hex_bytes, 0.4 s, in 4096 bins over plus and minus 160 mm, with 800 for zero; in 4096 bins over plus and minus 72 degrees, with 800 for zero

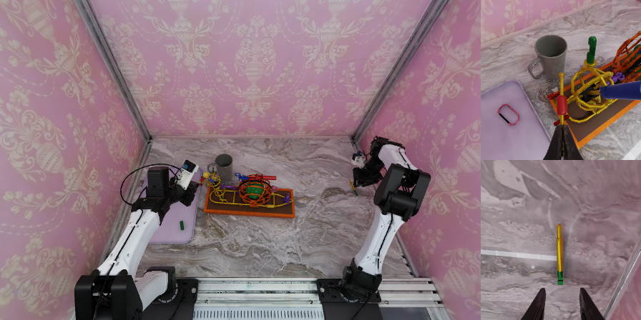R 529 829 525, 0 100 0, 100 0 8, 34. L -170 698 438, 46 59 66, 82 0 -57, 3. Camera 882, 0 78 63, 100 0 0

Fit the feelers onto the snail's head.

81B7BA8F281072F7EBBBD7E47CD81F7E38127F0FFF
